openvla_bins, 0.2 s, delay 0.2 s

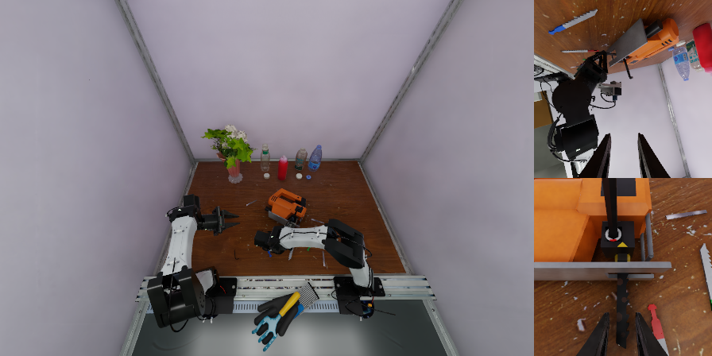R 103 275 879, 32 2 95, 87 39 -30, 26. L -128 175 739, 85 7 53, -19 -89 42, 26. Camera 895, 1 -63 -78

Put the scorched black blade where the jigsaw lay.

128 128 128 128 128 129 34 128 128 128 128 128 128 76
